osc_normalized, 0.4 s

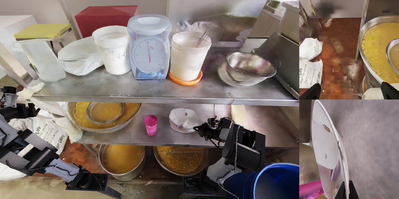R 319 -322 43, 60 54 -59, -34 -49 -80, 4. L 273 584 324, 85 1 -53, 0 -100 -1, 92. Camera -117 -51 810, 67 4 -74, 4 -100 -3

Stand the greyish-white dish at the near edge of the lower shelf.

[0.003, 0.004, 0.005, 0.005, 0.000, 0.000, 0.24, 0.000, 0.000, 0.000, 0.000, 0.000, 0.000, -1.00]
